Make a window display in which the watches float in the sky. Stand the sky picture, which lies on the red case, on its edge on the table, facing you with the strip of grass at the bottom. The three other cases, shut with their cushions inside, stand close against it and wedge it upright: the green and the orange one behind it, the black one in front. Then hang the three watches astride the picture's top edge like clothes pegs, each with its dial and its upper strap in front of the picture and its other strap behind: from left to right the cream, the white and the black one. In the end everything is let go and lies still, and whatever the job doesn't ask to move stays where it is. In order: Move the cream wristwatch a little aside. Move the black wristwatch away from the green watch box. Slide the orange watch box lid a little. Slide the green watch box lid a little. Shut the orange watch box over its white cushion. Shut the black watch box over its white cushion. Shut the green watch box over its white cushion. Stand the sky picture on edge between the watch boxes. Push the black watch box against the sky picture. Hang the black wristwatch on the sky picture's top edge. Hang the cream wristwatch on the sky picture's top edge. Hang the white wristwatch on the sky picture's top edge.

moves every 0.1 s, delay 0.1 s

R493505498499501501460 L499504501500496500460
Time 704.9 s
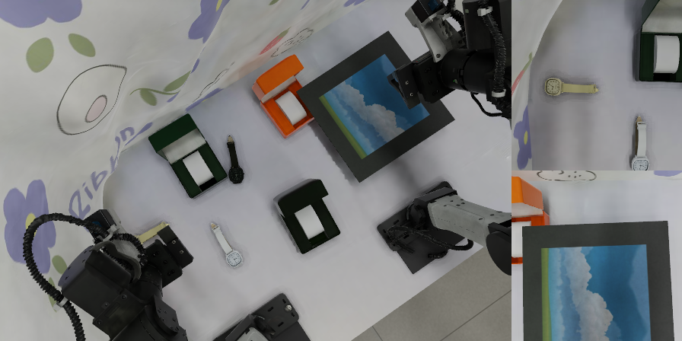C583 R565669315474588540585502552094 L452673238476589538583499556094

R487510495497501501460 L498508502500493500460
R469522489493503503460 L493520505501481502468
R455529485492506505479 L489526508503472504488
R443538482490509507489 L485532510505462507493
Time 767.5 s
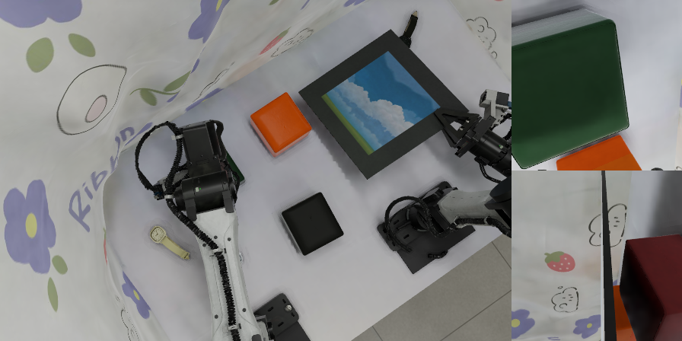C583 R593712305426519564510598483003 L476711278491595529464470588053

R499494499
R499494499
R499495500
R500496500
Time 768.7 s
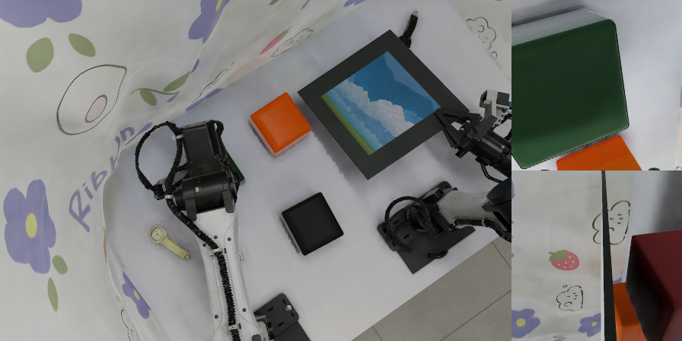C583 R592711305426519564509598481003 L477711278491595529465470588048

R478477504510491499498 L542500466496519508500
R469469503516487497498 L553497454496526512500
R465464503520485496498 L555493447496530514500
R463464501524484495498 L553495443496532516500
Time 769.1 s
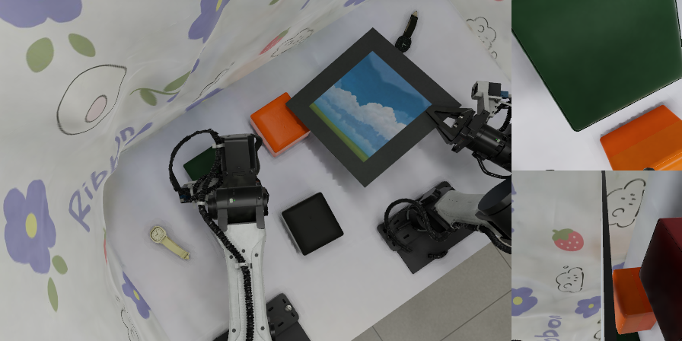C583 R584705305418518554515598490003 L492713270492596527485472595045

R465465500527483494498 L550499440495532517500
R469469500528484494498 L548501439495533517500
R471471501529484494498 L545500439496533516500
R472472500530484494498 L542502439498532515500
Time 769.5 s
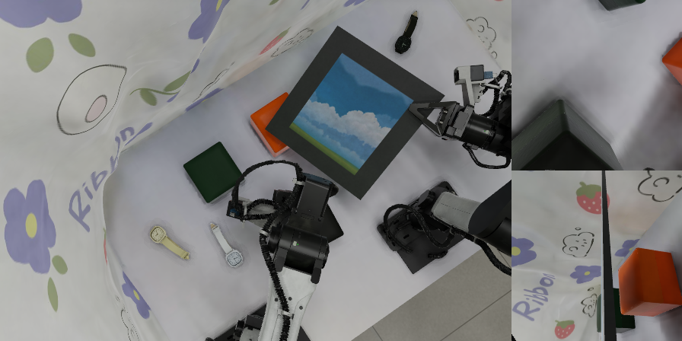C583 R572696304409514538522596517003 L514712254490596528525475594045

R473472500531484495498 L539504438499532515500
R473473500531484497498 L536513440499531515500
R473473499532484498498 L533519443500531515500
R472472498532483500498 L524532456500527515500
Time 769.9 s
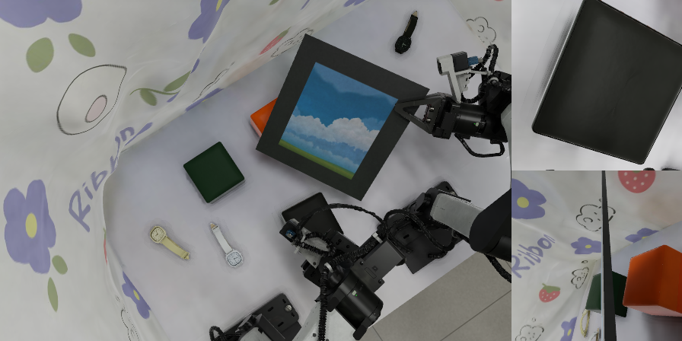C583 R563689302403514521522586545003 L534714234491595530564482575045

R471472497533483501498 L518543469501525516500
R469472495532482503498 L507549491502517516500
R468473493531481504498 L504547506505513513500
R467474491532480506498 L500536516506510508500
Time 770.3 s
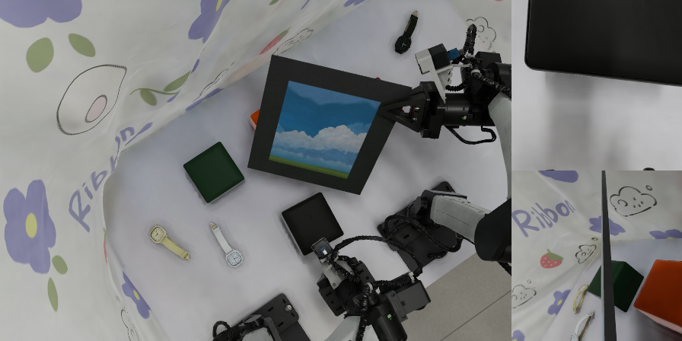C583 R553682299401514502511571569003 L539728223483594530583497556045

R466476490532479508498 L498529518506509506500
R464482487528478509498 L497519516505507504500
R463487484525477509498 L496514514505506504500
R465493482523478509498 L496508510504504503500
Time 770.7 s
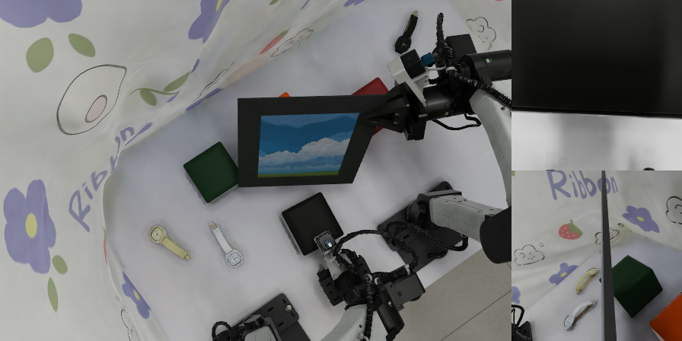C583 R542676293403514479489550586003 L540737226480592533586501551045

R466499483524478509498 L494505506503503503500
R470507487524480508498 L493503504502503503500
R472513491524481508498 L492503503502502503500
R477520496524484507498 L492503503502502504500
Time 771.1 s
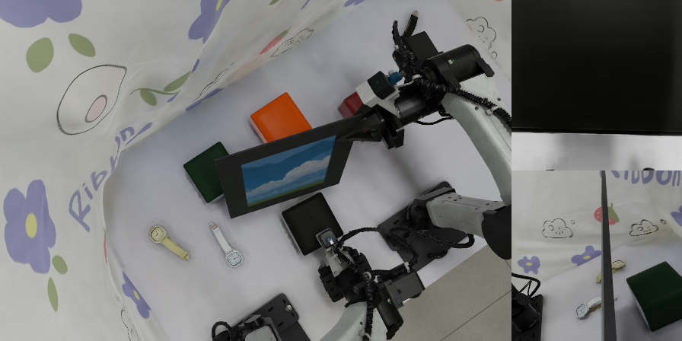C583 R532675284411515458465536587003 L541738228481592535587499549045

R480523499524485507498 L491503502502502504500
R483524503523488507498 L493502502501502503500
R485523505522490507498 L495501502
R488521507520492507498 L498499502
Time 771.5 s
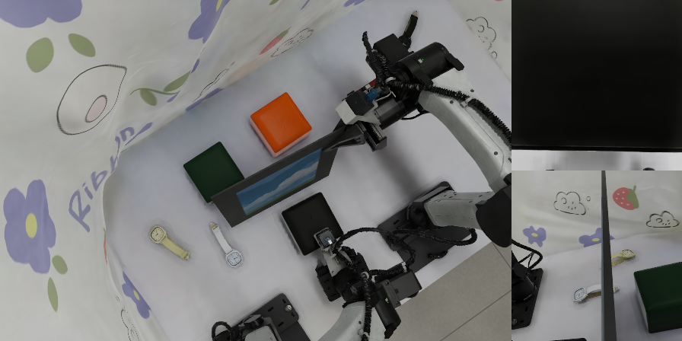C583 R527681280418521447451523584003 L539739228479591536588502548045

R489520508518493506498
R490517509515495506498
R491514508512496506498
R492510508510497506498
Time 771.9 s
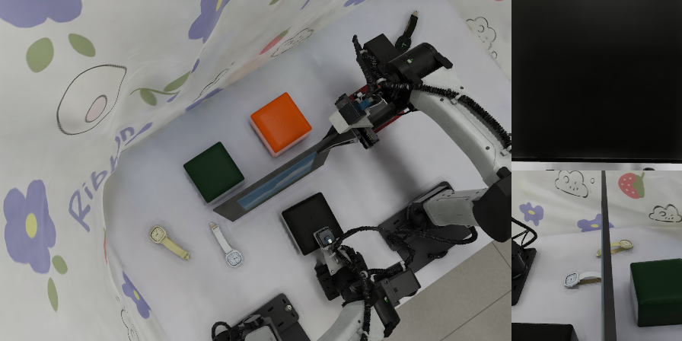C583 R525685280421526445446512583003 L539739228478591536588502547045

R493508507508498505498
R493507507506498504498
R493506507506498504498
R493506506505499505498
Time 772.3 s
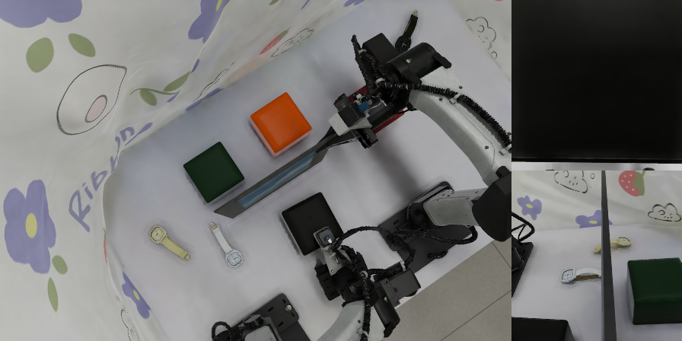C583 R525686281421527445445509583003 L539739228478591536588502547045

R494504506505499504498
R496502505504500504498
R498501503502500502498
hold
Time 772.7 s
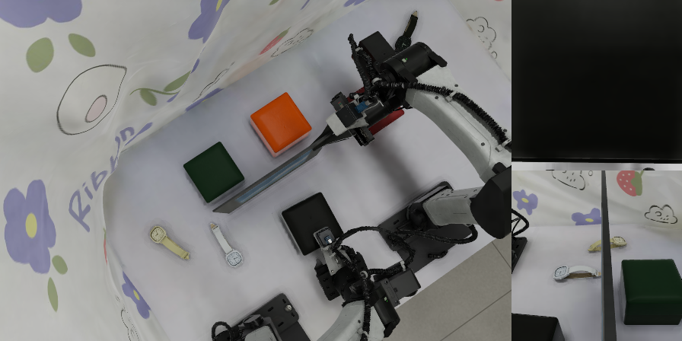C583 R524687282421527445444504583003 L539739228478591536588502547045

hold
hold
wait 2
R497501504 L498501505
R493503509 L495501510
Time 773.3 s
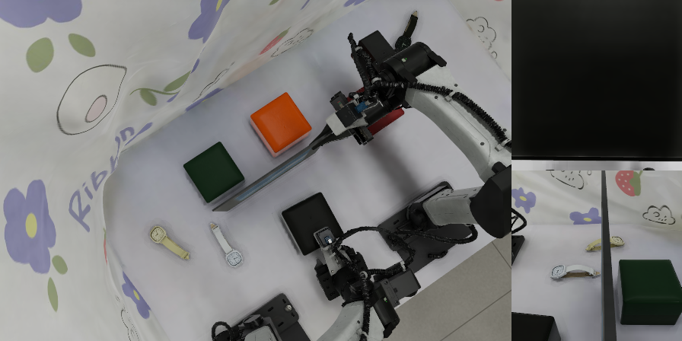C583 R524688282421527445444503583003 L539738229479591536588502547045

R490504513 L492500519500499500500
R488502516 L491500524
R488500517 L488500530500499500500
R488500517 L487499534501499500500
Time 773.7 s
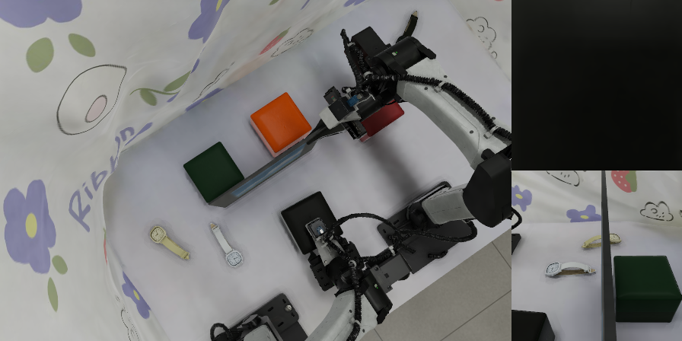C583 R521690286421527445444504583003 L534738234477591535586502551045

R491500513 L486499536501499500500
R494499509 L487499538501499499500
R496499506 L489499539501500499500
R496500505 L490499540501500499500
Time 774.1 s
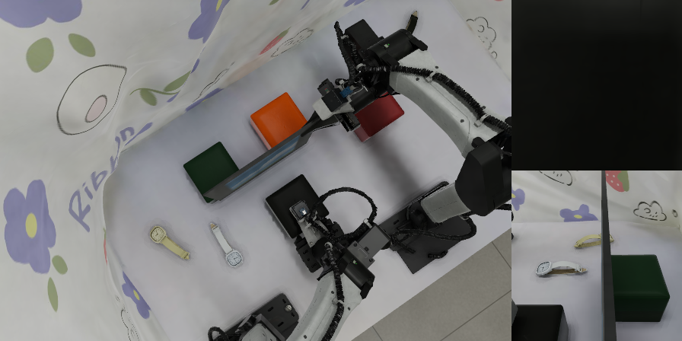C583 R519691289421526445444504583003 L526738244474591533582502557045

R497499505 L493500537
R497499504 L496500533501503499500
R497499504 L500500527501504499500
R498499504 L504500522501504498500
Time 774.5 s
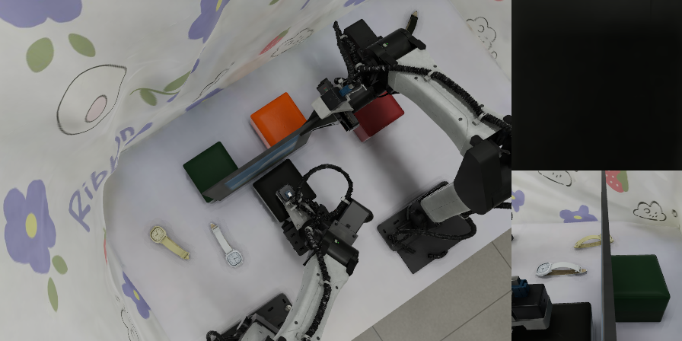C583 R519692290421526445444505583003 L520738252473591532581504559045

R498499504 L507500517501504498500
R498499504 L509500514501503498500
R499499503 L510500513501502498500
R499499502 L510500513
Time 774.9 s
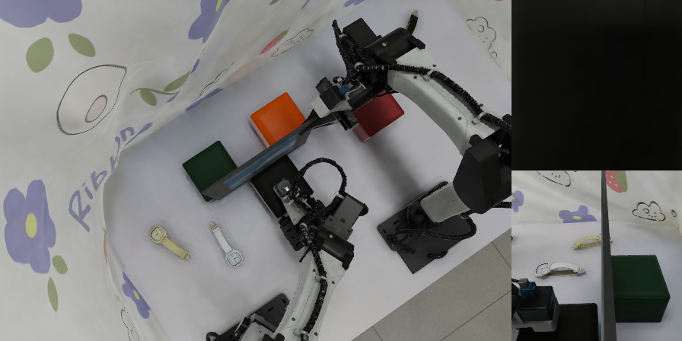C583 R518691290421526445444505583003 L519738253473591532582504557045

L510500512
L510500512
L509500510
L506500507
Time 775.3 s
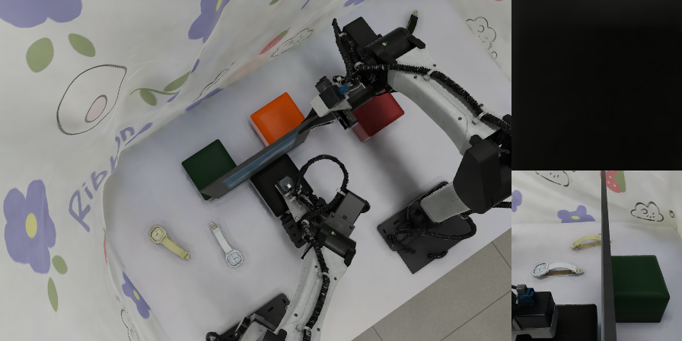C583 R518691290421526445444504583003 L520738255474591532582504557045

L503500504
L502500501
hold
hold
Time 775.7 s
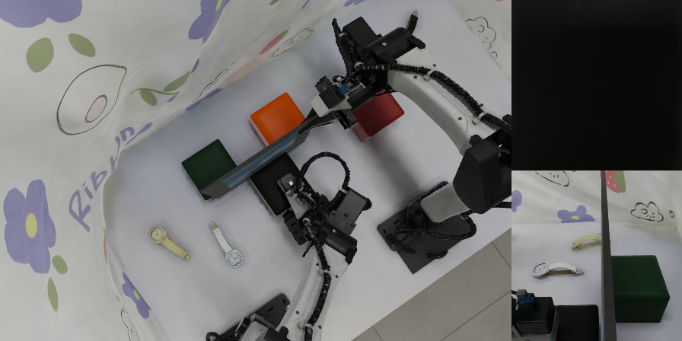C583 R518691290421526445444504583003 L522738257475591533583502556045

hold
hold
R500500500500500500540 L498500502
R500500501500500500540 L496500505
R500500500500500500528 L495500506
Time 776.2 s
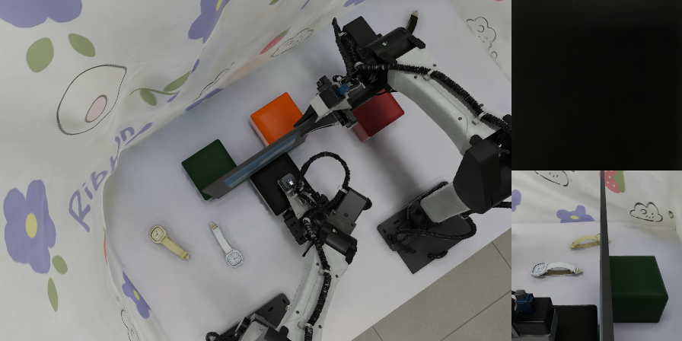C583 R518691291420526445444503583028 L522738257475591533583502556045

R501501500 L494500506
R508500504498503499500 L495500505
R514498509498507499500 L495500505
R531495521497516498500 L496499505
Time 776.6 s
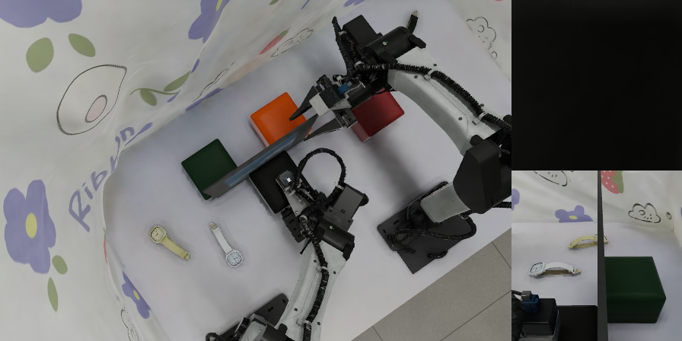C583 R518691292420526446445502583044 L521739258476592532583502556045

R548492531495524497500 L496499505
R555500534489531492500 L500494499
R553511533481533488500 L503489494
R547523531474533485500 L510480475501500500500
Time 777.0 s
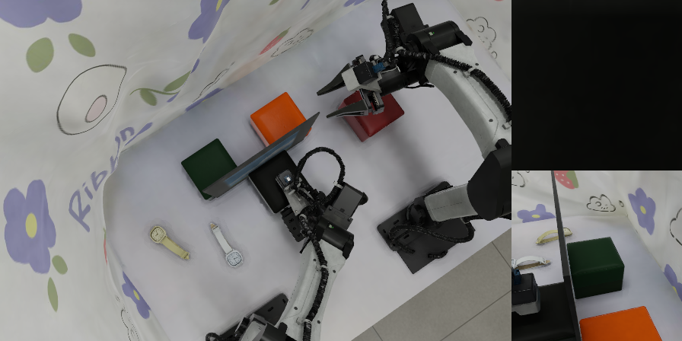C583 R531689304409527468469506595044 L521739258477592532583502556045

R544528535472535483500 L516471457499499499500
R544530537471536483500 L496470437493497497500
R544530538472538484500 L470474426487493496500
R544530539472539485500 L438485429482490496500
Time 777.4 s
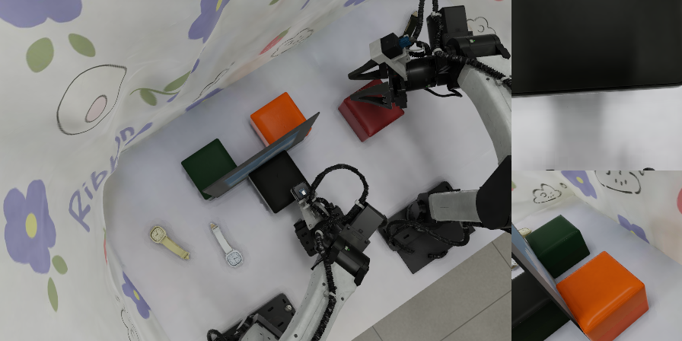C583 R547697317407537497511536593044 L527729248484592535585494553045

R545532540473540485500 L421497431477489496500
R545531540474541485500 L419503441477491496500
R546532539475542486500 L429505448479495495500
R547532538475544486500 L440506456482499494500
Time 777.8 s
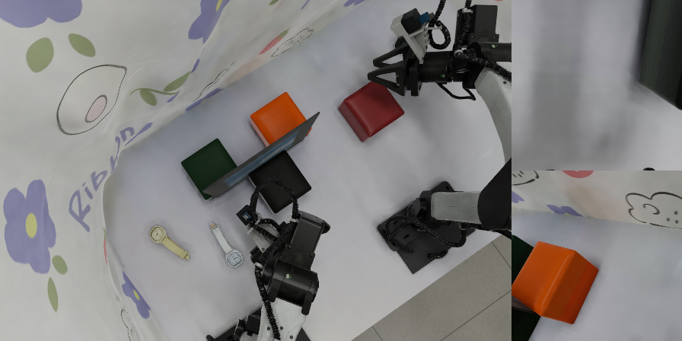C583 R558704327415549516544552573044 L503725238485596522573495569045

R548533538476545487500 L447506463484502493500
R549534537477546487500 L446506472485503491500
R550537537478547488500 L444505481486503490500
R549539536479547488500 L444505493487504489500
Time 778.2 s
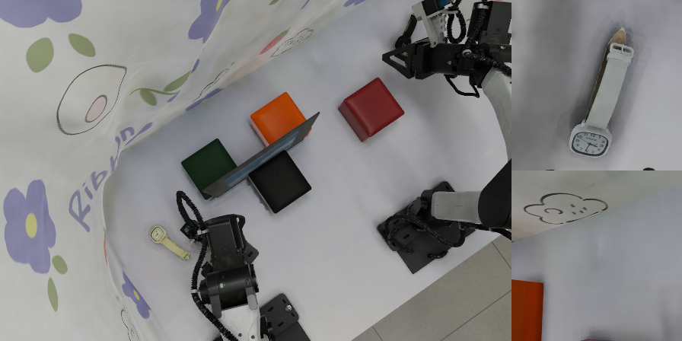C583 R572713338435567536576557531044 L477725230488599507561501579045

R549539535481546488500 L446505502489505488500
R546533532485543489500 L454506505492506489500
R543526531488539490500 L459505507493505490500
R537517529493533490500 L471504506494504491500
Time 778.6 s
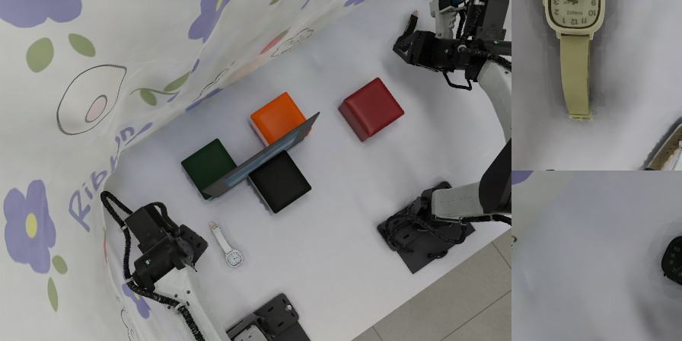C583 R581723344454579540585553492044 L458728232496600497560505580045

R532513526495528491500 L479502504494503492500
R526509519497521492500 L491500498495502493500
R521508515499517494500 L499499494495501493500
R516505512500511495500 L508499490495501493500
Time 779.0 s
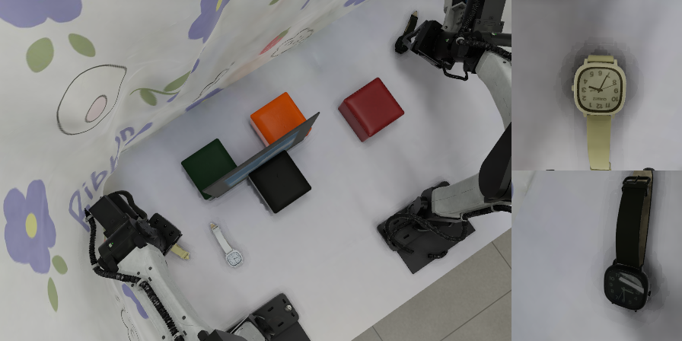C583 R588727349470585543582546467044 L446729237498600495561505579045

R513503510501508495500 L511500489495501493500
R511502509502505495500 L514500489495501493500
R510501508502504496500 L513500489495500493500
R509501508502504496500 L513500490495500493500
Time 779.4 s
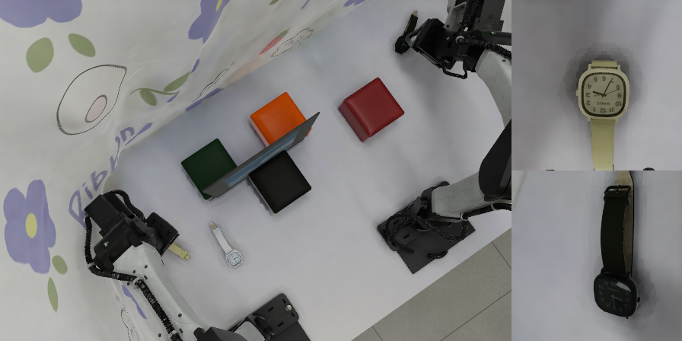C583 R589728350472586543581545464044 L446729237498600494561505579045

R508501508502503496500 L513500490495500494500
R507501507502503496500 L512500491496500494500
R505500505502502497500 L509500493498500496500
R503500503 L506500496499500497500
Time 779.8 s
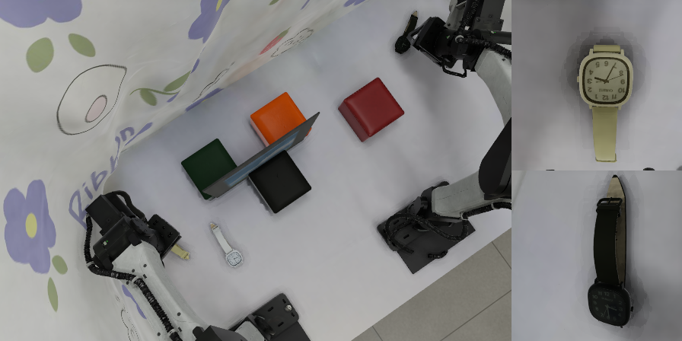C583 R591728351475586545582543462044 L448729235502600491562506578045

L504501498
L502501499
R499501499
R499501498
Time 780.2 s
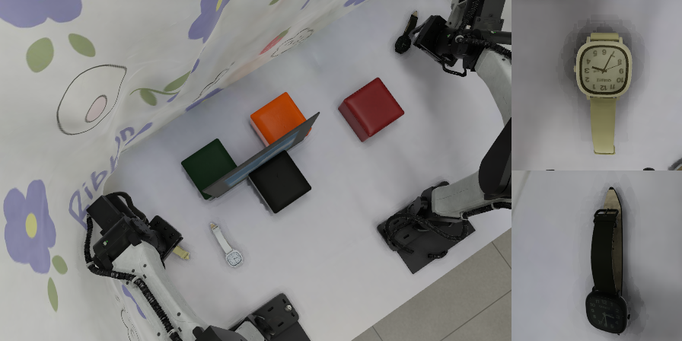C583 R592728352477586546582543462044 L449728234504599490562505578045

R499501498
R499501498
R499501498
R499501498
R499501498
R499501498
R499504504 L500509501
R500508510 L500518503500499500500
R501514520499501501500 L499527503
R502517531 L497534506
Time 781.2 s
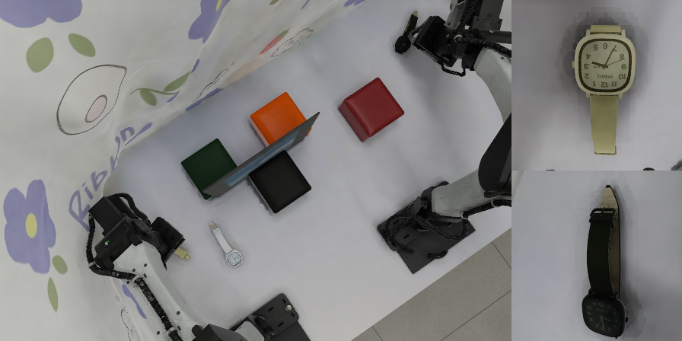C583 R592730353477586544582542461044 L450731233506599489562505578045

R500515531 L495529507502498503500
R498514526503501500500 L493521509503498504500
R496509518503501500500 L492511510504498504500
R496505515503500500500 L493507510503499504500
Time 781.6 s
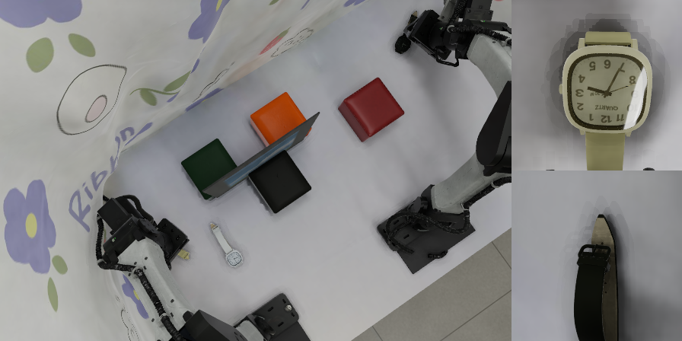C583 R592738359476587543581542460044 L451739232507599488562505578045

R499499513504500499500 L494505508502499503500
R500497511503500499500 L496505506502499502500
R500496508 L496504505502498502500
R500497507 L497504505502498502500
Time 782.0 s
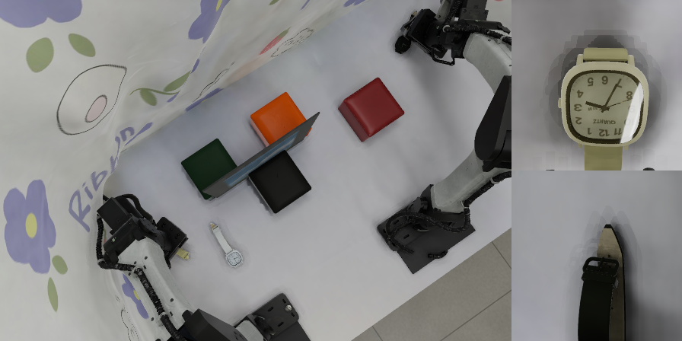C583 R591739361476586544581543461044 L450739233506599489562505578045

R500497506 L497503505
R500498506 L498502504
R500498505 L499501502
R500499503
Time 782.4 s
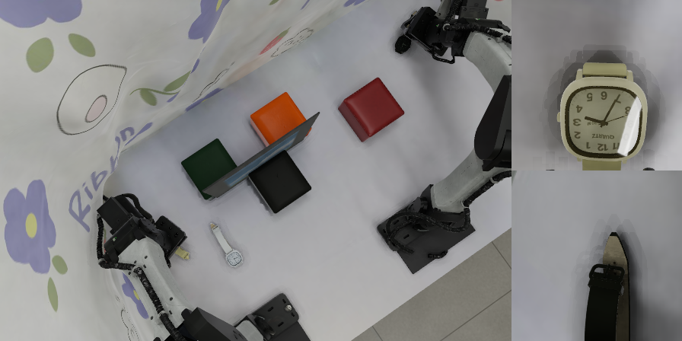C583 R591738362477586545582543461044 L449740234504599490561505579045

hold
hold
hold
R500500499500500500495 L501500499499501500495
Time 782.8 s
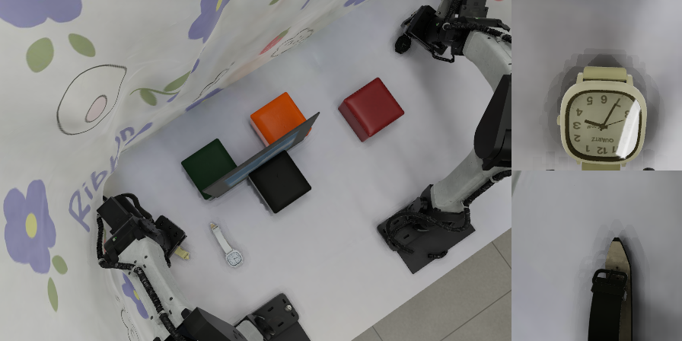C583 R591738363477586546582543461044 L449740234504599491560505580045

R500500499500500500495 L501500499499501500495
R500500499500500500492 L500500499500501500492
R500500499500500500492 L500500499500500500492
R500500499500500500492 L500500499500500500492
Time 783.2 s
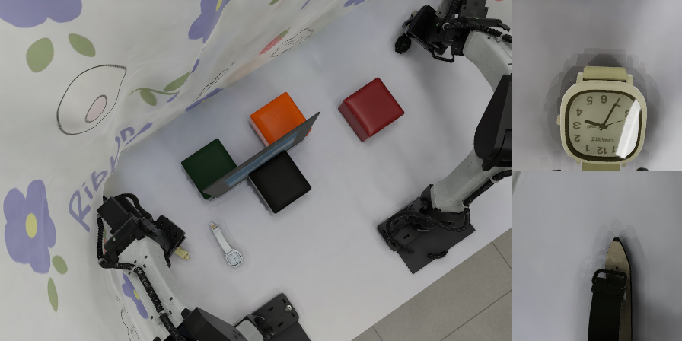C583 R591738363477586545582543461036 L449740234504599491560505580037

R500500499500500500492 L500499500500501500492
R500500499500500500492 L500499500500501500492
R500500499500500500492 L500499500500501500492
R500500500500500500492 L499499500500500500492
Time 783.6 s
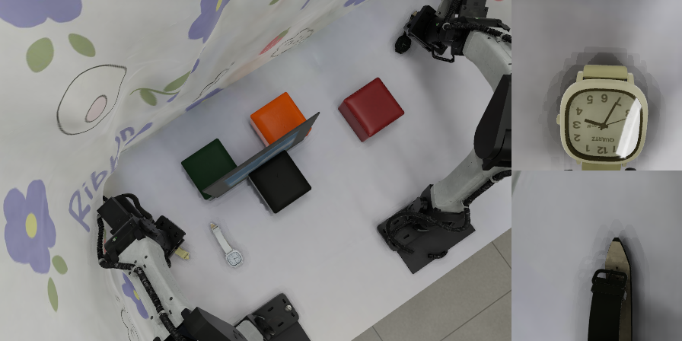C583 R591738363477586545582543461024 L449740234504599491560505580026

R500500499500500500492 L500499500500500500492
R500500499500500500492 L500499500500500500492
R500500500500500500493 L500499500500500500492
R500500499500500500493 L500499500500500500493
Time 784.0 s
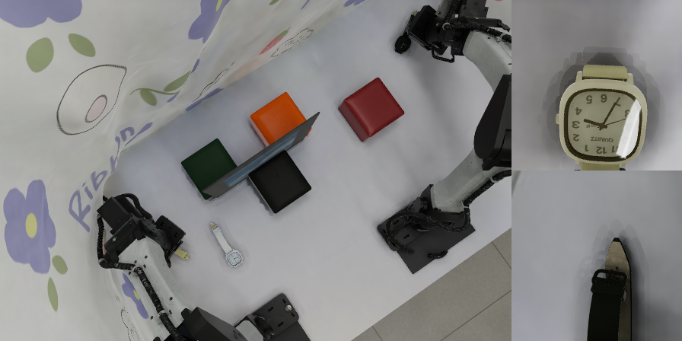C583 R591738363477586546582542461015 L449740234504599491560505580016

R500501499500500500494 L500499500500500500493
R500501499500500500495 L500499500500500500495
R500500499500500500495 L500499500500500500506
R500483499500500500506 L500482500
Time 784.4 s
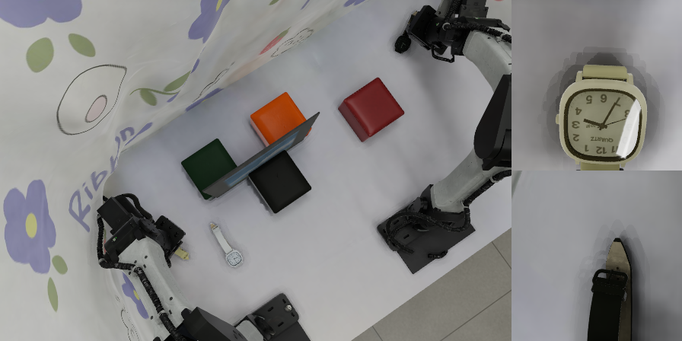C583 R591738363477586546582543461013 L449740234504599491560505580015

R500466499 L500464500
R500466499 L499465501
R500468500 L500472500
R500478497 L503483497
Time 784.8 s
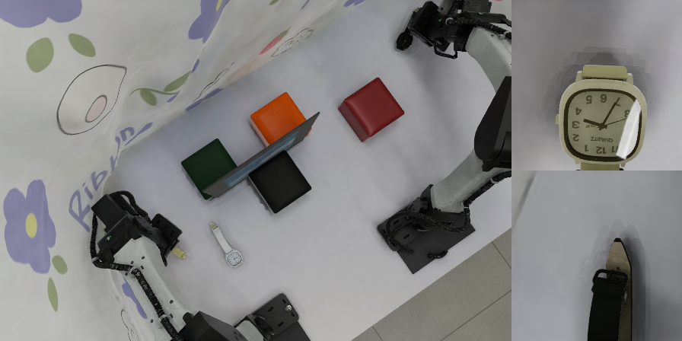C583 R591733364477585547582543462013 L448735235504599491560505580015

R500486494 L504488496
R500488495 L502489498
R500487496 L501489499
R500487498 L500490500
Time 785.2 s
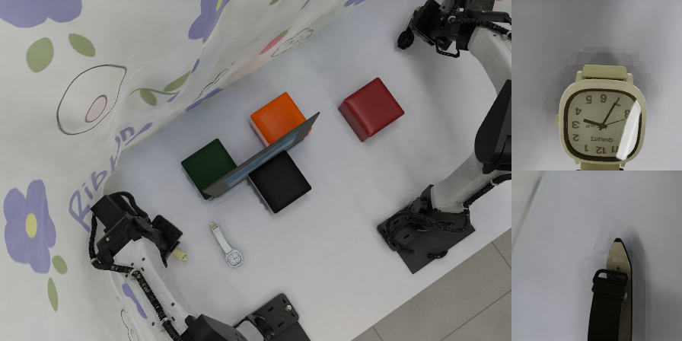C583 R591733363477586545582542461013 L449734234506599489560505580015

R500488500 L499492501
R500493500 L498495502
hold
R500502499
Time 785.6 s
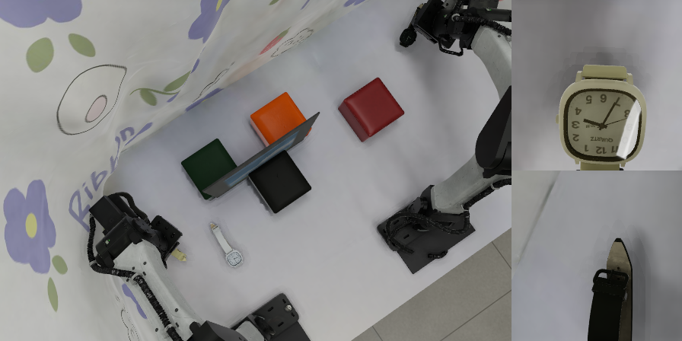C583 R591729363477586546582543461013 L449731234505599491560505580015

R500502500
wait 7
R496497496500497501500 L501494501502501503500
R492492491501494502500 L503487502503502506500
R480478476502486503500 L502467508510505515500
R468465462504478504500 L503451514515507522500
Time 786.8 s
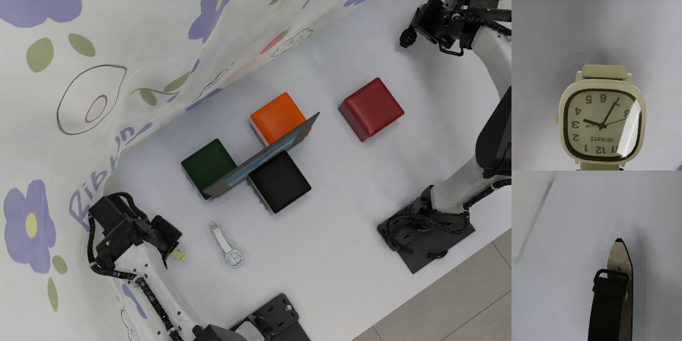C583 R591728362477586546582542462013 L449729235502600493561504579015

R455456447504470507500 L502437517521507529500
R448455439504465508500 L500433517523506532500
R447459434503463509500 L499433514524503533500
R447463431502462509500 L497432514525501535500
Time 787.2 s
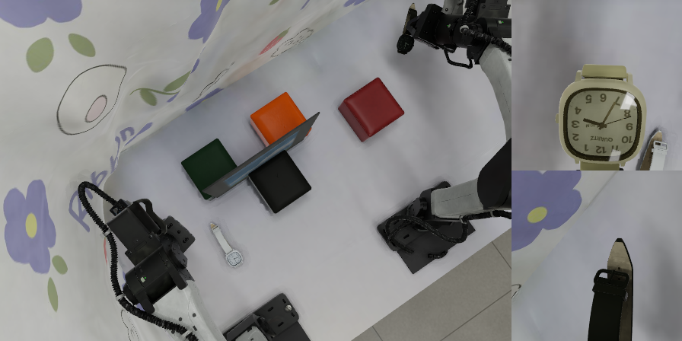C583 R580711351463580547587547487013 L453707240476596517568504573015

R447464429502462510500 L497430512526500536500
R448463428502461510500 L497427512528499537500
R449461427503461511500 L498422516529499536500
R450457428504462511500 L499418520530499535500
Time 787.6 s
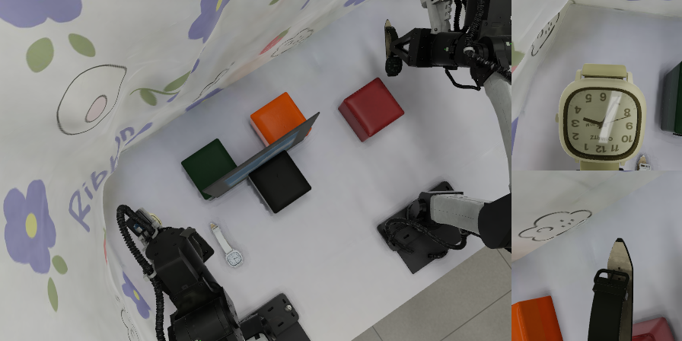C583 R566698333444575535583552520013 L457685242450575542572509569015

R452451429506462512500 L503416526531500531500
R453447429507462513500 L507411528533501529500
R458450430506464513500 L515408530536502526500
R461454432505465513500 L522402531540503523500
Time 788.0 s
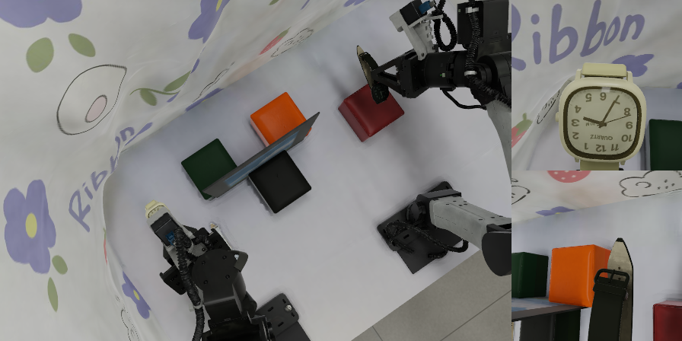C583 R550681312428567516563554556013 L464664250438545564576514564015

R468461438503469513500 L531417533541503518500
R473465444502472512500 L537434534540502513500
R479471453501477511500 L535471531533500507500
R482474460501480510500 L530502528524497503500
